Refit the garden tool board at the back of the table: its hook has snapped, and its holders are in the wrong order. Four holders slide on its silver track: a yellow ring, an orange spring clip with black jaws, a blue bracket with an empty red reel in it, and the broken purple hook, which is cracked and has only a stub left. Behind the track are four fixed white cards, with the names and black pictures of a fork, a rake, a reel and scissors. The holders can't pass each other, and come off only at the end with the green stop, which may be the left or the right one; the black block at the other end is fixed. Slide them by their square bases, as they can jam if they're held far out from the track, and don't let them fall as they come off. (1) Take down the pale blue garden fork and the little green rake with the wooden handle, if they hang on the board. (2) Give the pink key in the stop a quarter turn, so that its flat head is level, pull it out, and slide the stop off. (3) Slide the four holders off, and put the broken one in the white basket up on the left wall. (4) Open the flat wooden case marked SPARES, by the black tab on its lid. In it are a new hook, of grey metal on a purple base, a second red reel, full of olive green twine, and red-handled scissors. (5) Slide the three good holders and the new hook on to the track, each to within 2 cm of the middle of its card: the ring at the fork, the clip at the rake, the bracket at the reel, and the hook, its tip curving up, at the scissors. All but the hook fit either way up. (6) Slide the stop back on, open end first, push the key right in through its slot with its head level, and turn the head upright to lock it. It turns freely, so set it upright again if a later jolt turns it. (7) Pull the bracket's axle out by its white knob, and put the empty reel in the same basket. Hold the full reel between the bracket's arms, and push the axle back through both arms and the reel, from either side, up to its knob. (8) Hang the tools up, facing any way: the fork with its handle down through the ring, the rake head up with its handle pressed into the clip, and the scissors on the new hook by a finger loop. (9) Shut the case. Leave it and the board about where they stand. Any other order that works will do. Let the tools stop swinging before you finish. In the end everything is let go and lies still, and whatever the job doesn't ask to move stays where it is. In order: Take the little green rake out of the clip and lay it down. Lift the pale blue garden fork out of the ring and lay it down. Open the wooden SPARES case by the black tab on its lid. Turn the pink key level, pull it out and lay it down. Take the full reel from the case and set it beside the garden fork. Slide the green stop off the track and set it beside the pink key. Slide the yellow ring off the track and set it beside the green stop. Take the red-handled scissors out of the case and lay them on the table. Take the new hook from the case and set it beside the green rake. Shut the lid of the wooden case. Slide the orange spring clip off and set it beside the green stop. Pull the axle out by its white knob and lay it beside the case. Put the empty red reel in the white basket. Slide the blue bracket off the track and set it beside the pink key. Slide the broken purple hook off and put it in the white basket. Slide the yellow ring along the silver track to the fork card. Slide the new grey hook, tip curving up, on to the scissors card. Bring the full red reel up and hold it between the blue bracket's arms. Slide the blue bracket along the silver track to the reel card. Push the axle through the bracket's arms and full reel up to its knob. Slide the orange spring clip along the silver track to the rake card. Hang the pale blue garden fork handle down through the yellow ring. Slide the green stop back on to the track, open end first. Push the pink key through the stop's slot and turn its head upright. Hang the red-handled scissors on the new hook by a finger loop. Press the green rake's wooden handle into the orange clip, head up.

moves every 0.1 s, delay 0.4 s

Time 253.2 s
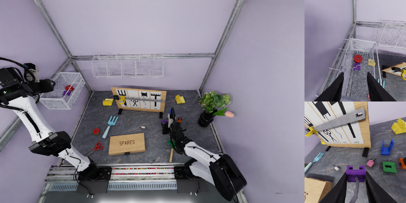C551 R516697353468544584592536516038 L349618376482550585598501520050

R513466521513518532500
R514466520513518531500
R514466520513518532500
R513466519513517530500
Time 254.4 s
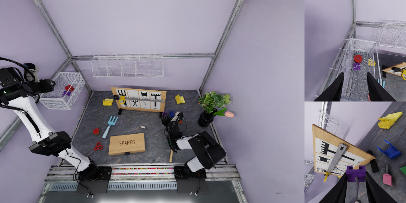C551 R517689371486521597552585489038 L349618376482550585598501520050

R506476503509506510500
R505476502509504508500
R505477501509503507500
R505477501509503506500
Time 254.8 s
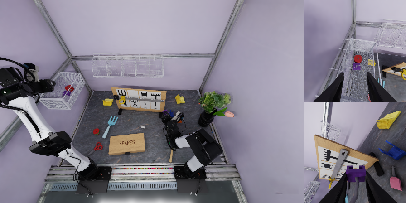C551 R518687374490518598542590488038 L349618376482550585598501520050

R504478501509503505500
R504480501508503505500
R503484501506502504500
R501488500504501503500
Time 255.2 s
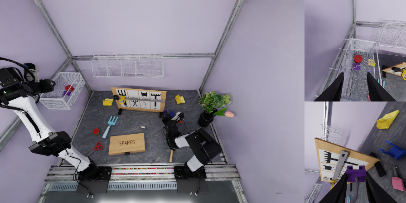C551 R518686374491516598538592488038 L349618376482550585598501520050

R500492500
R500495500
R499497500
hold
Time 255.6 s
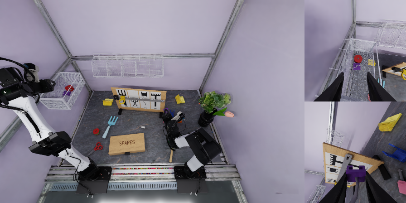C551 R519682375494511599535593492038 L349618376482550585598501520050

hold
hold
R500502500
R501501505500503506500
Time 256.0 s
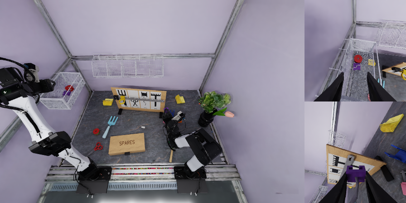C551 R519680375494509599534594494038 L349618376482550585598501520050

R503499510501507513500
R504499513501509518500
R505502513500509518500
R506503510500509517500
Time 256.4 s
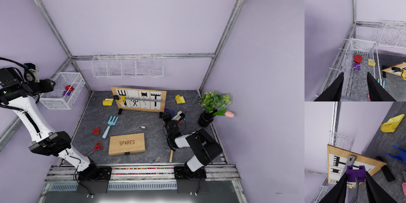C551 R519680375494508600533594494038 L349618376482550585598501520050

R505504506500507512500
R504505506500506511500
R505506507499506511500
R504505509499507512500
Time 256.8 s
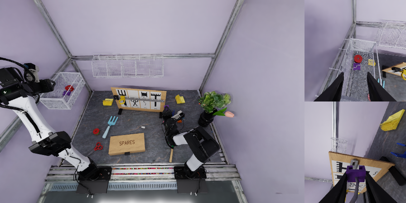C551 R520676379500505600517598495038 L349618376482550585598501520050

R504506508499507511500
R503510505498505506500
R503514502496503502500
R502514501496502500500
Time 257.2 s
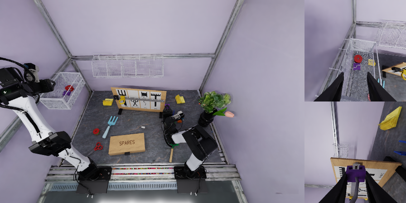C551 R521674382506503600504600496038 L349618376482550585598501520050

R501513501496501499500
R500513501496501498500
R500513501496500498500
R500512501497500498500
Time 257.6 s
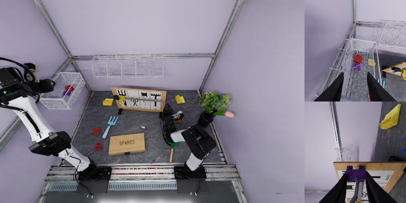C551 R522672383510502599495600498038 L349618376482550585598501520050

R500508501
R500505500
hold
hold
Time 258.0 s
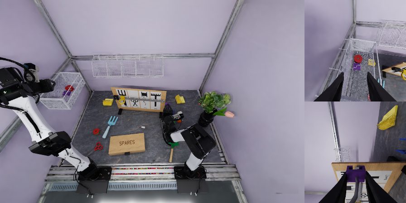C551 R522674384511504599495600497038 L349618376482550585598501520050

hold
R505500508500500500508
R511500516
R511498523
R511496525
R505496522
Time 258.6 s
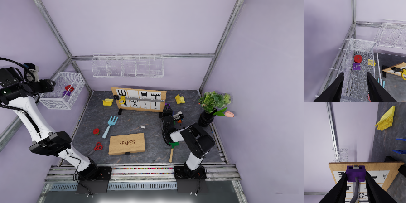C551 R522675384511505599496600495038 L349618376482550585598501520050

R501498516500497500500
R496499510
R492499506
R490499505
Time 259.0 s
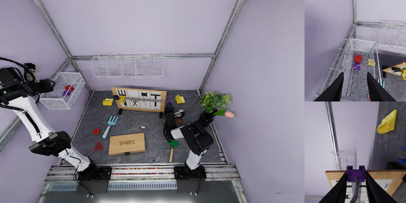C551 R526676389513505599496600495038 L349618376482550585598501520050

R491499505
R489498504
R489498504
R492497503
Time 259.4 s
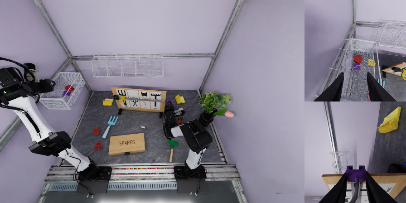C551 R526676393512506599496600495038 L349618376482550585598501520050

R496498502
R499498501
R500498501
R499498501
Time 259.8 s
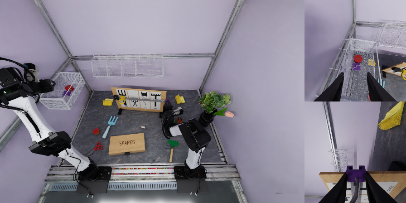C551 R523676394510506599496600495038 L349618376482550585598501520050

R499498501
hold
hold
hold
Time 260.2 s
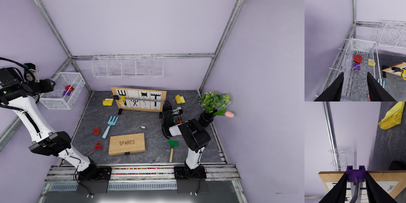C551 R522676394510506599496600495038 L349618376482550585598501520050

hold
R498500500
R496500499
R494500499
R494500499
R493500501
R491500502
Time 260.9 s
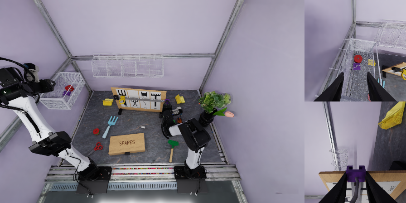C551 R522675394510506599496600495038 L349618376482550585598501520050

R489500503
R492500501
R496500500
hold
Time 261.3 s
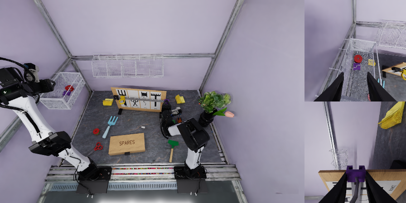C551 R521675395512505599496600495038 L349618376482550585598501520050

hold
R496500501500498500500
R491500501500496500500
R486500502500494500500
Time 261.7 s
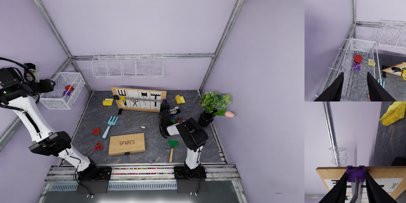C551 R518675395510505599496600495038 L349618376482550585598501520050

R483500503500493500500
R473500504500495500500
R463500504500496500500
R455500506
R453500506500499500500
R470500504
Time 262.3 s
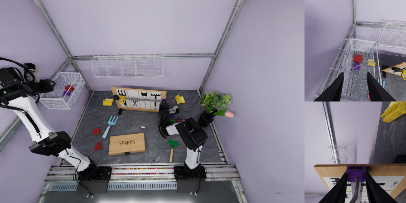C551 R515675395508505600496600495038 L349618376482550585598501520050

R472500503
R471500503499503500500
R475500503
R471500504
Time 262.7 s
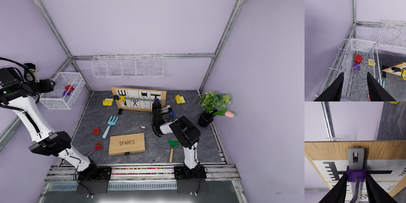C551 R500675397504505600496600495038 L349618376482550585598501520050

R471500504500503500500
R475500503
R471500504
R471500504499503499500
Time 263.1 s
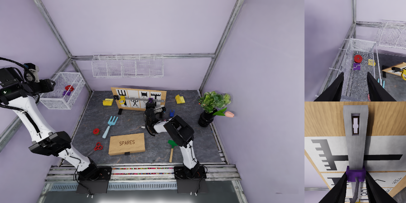C551 R490675398505505600496600495038 L349618376482550585598501520050

R475500503
R471500504
R473500504
R474500504
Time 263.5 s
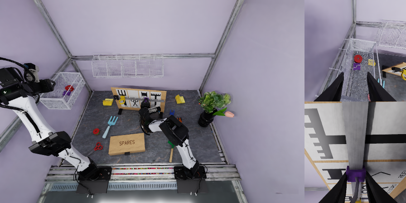C551 R480675399507505600495600496038 L349618376482550585598501520050

R476500504500501500500
R481500503
R481500503
R484500503
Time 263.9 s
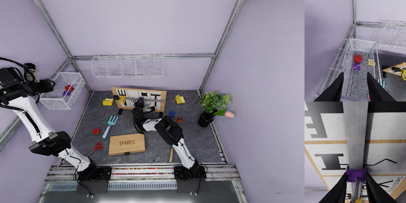C551 R470675401508505600496600495038 L349618376482550585598501520050

R488500502
R492500502
R492500502
R492500502499501499500
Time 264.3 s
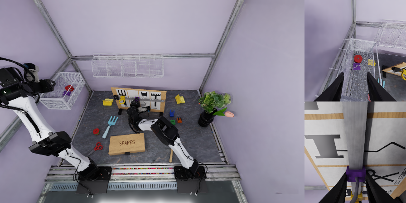C551 R463675402509505599495600496038 L349618376482550585598501520050

R491500502
R490500502
R490500502
R490500502
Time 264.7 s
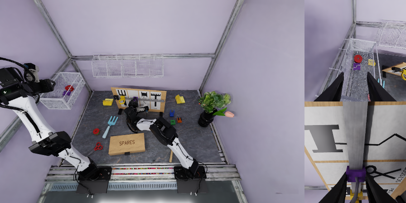C551 R460675402510505599495600496038 L349618376482550585598501520050

R493500502
R496500502
R496500502
R496500502
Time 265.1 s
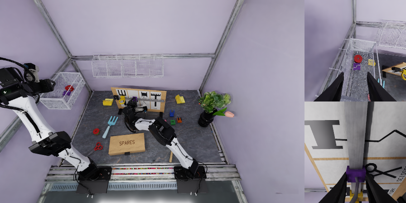C551 R458675402513505599496600495038 L349618376482550585598501520050

R496500501
R497500501
hold
hold
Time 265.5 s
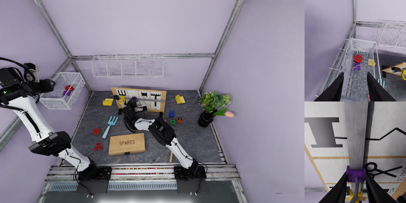C551 R458675402513505599496600495038 L349618376482550585598501520050

hold
R500500501500500500525 L502502490500501500534
R500500501500500500525 L505503480500502500534
R502501500500500500514 L508504466500504500518
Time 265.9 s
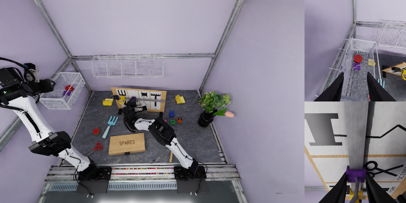C551 R457675402511505599496600495038 L349618376482550585598501520050

R503504500 L511498459503507502500
R503504500 L514496457504509503500
R503504492 L518504461503511503500
R501504483 L520512466503512502500
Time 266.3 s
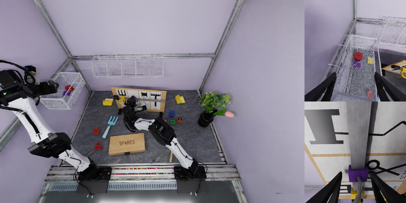C551 R456674403510505599495600495062 L349621372483553583598499521083

R501504479 L519517472502511501500
R500497469500501501516 L518523478502511502500
R502490462501501502516 L518526482503510502500
R504487457500502502509 L519530484503510502500
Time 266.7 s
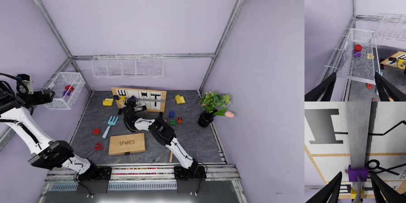C551 R456676402510505599496600495062 L351622358486552584598499517084

R520481465498502505500 L518530486503509503500
R535479476495503506500 L517529488504509504500
R548483483492503506500 L516531488504509503500
R538486492494503505500 L511520492504507503500
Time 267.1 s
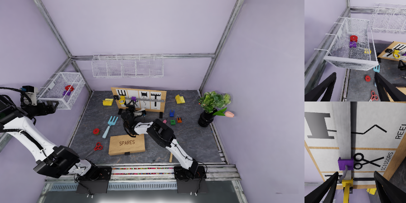C551 R455683393508508599501600491078 L355632349492553584599498511084

R538495493492502503500 L511519493504507503500
R538503491490501502500 L513522492504507503500
R545506487488500500500 L516531488503507502500
R536499490491500501500 L513523491503506501500
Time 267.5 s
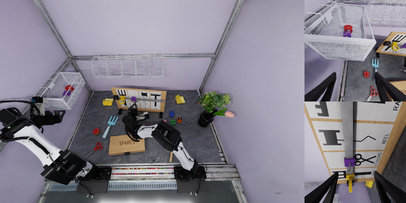C551 R462679384508514599498599486078 L360644343497553584600498505084

R536498490491500502500 L513522492503507502500
R538501488489499502500 L514525491503507502500
R546506486487499501500 L517533487503508501500
R537502489490500501500 L514524490503507500500
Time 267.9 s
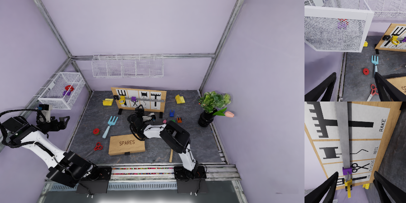C551 R472681383509523597497597478078 L363653340499553585600499502084

R536502489490500501500 L514523492503507501500
R537506487489499500500 L516526492503507501500
R545508484487499500500 L519534488503507500500
R537504487490500500500 L515525491503506499500
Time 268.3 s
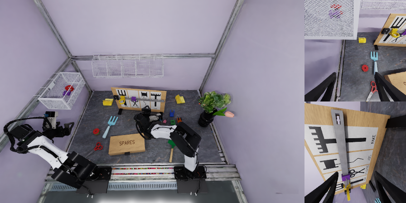C551 R486682380508534594495594467078 L366664336502553585600499498084

R536504487490499501500 L514524495504506500500
R537507485489498500500 L515526499504507500500
R544510483487498500500 L517534498503507499500
R536505487490499500500 L513525499503506499500
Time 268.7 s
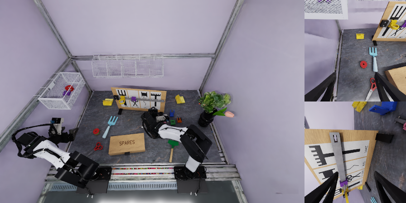C551 R497683378508543590494590457078 L369674332505553584600500494084

R534505486490498499500 L511524503504505500500
R535509484488497498500 L511527507504505500500
R543511481486497498500 L514535510504506499500
R535508484489498498500 L511525509503505499500
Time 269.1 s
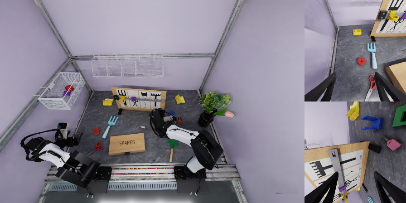C551 R509684375507552585492585448078 L373684331510554584599499489084

R532508484489497498500 L508526510503504499500
R532511484487496498500 L508530511503503499500
R538512483485496498500 L512540511502504498500
R529508485489497498500 L508528508501502498500
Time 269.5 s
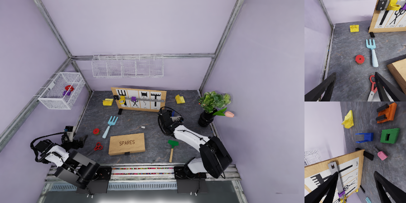C551 R521686373506561579491579440078 L376694332513553584599501484084

R518508489487495498500 L504525511502502500500
R511507494485494499500 L504527514
R513504500485495499500 L509536515501502499500
R510503509482496500500 L507530517
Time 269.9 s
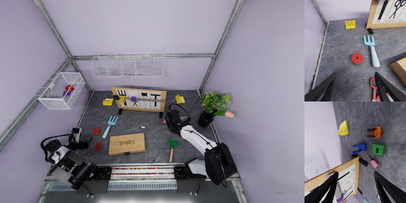C551 R533688371507569572490572431078 L380705334517552584598499480084

R502505514477495500500 L500517522
R497506518474495500500 L496506518503498503500
R497506516472496500500 L495501511502497502500
R498507511471496500500 L496500504
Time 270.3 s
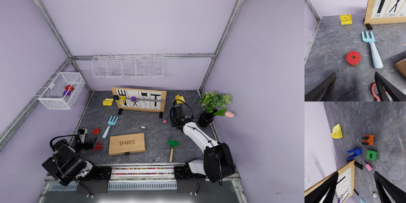C551 R537690371504579562492562422078 L384716338522552583597498476084

R500508508470497500500 L500502500
R501509506469497500500 L502504498499499497500
R501508503468497500500 L504505497498500497500
R502506492475497500500 L504504497498500497500
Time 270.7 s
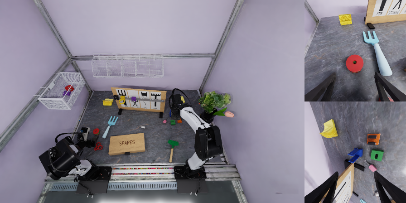C551 R536692383501590543493543410078 L383718343520550584597502476084

R503507487476497499500 L504503498
R504507483477498499500 L503503498
R503506493480498499500 L503503498
R505506488483499499500 L502502499
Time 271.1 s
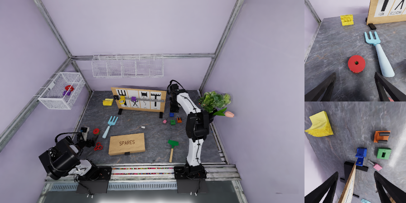C551 R534694394499598520494520402078 L382718343519550585597502477084

R506507481486499498500 L502501499
R506505479490499498500
R505506484493499498500
R504508487494499499500
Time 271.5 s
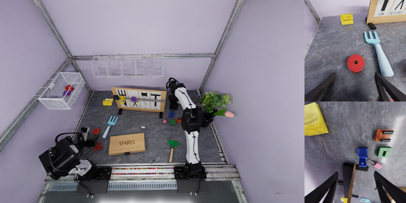C551 R534697398497600506496505400078 L383718343519550584597501477084

R504509489495500499500
R504509491496500499500
R504507491496500498500
R505503492497500498500
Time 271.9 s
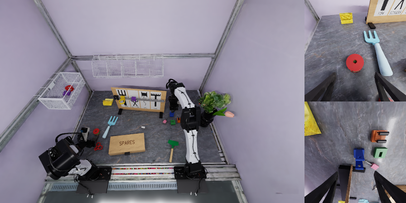C551 R534699395497600499497499400078 L383719343520551584597500477084

R504502492497500499500
R505502492497500499500
R505501491497500498500
R505500492497500498500
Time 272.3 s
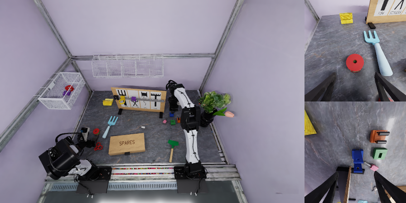C551 R534701395497600497497497400078 L383719343520551584597500477084

R504499493497500498500
R504497494
R504497495
R503497497
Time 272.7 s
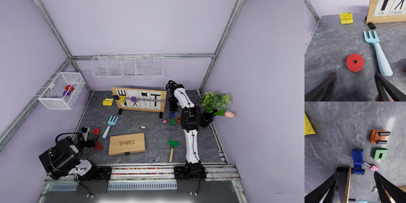C551 R534702394497600497497497400078 L383719343520551584597500477084

R502497499
R501497500
R500497501
R500497502
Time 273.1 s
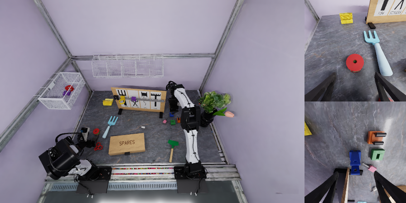C551 R535703393498600494497494400078 L383719343520551584597500477084

R499497502
R499498502
R499498502
R499498502
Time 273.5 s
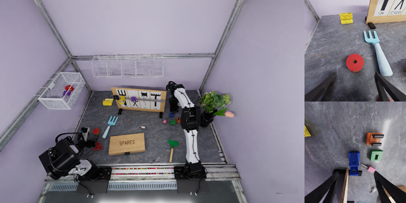C551 R535703392499600493497493400078 L383719343520551584597500477084

R499498502
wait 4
R500505499 L502505509
R501510500 L504510518
R502521500 L505516525
R502529501 L501517526500497501500
R502524502 L495510520501495502500
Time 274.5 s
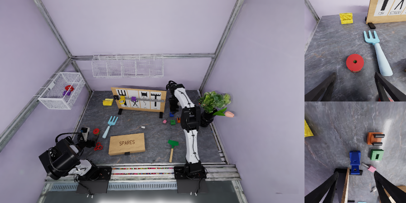C551 R535702393499600494497494400078 L383719343520551584597500477084

R501521505 L491502513502495503500
R501520506 L490500506502495503500
R501522504 L492501503501496502500
R501517503 L495503501
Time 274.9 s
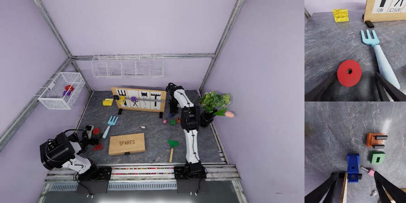C551 R535708392499600492497492400078 L388724349524552582596497473084

R501515503 L496504500499498500494
R501515502 L498504499499498500494
R501516500 L499502499499499500488
R501517500 L499501499499499500488
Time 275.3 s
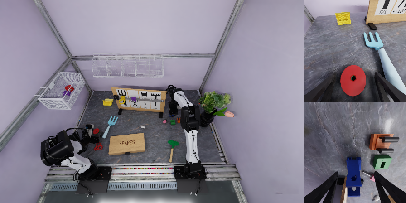C551 R535712392499600493497493400078 L386723352521550584597501475084

R501518500 L499501500500500500488
R501518500 L500500500500500500488
R501517499 L500500500500500500488
R501515498 L500500500500500500488
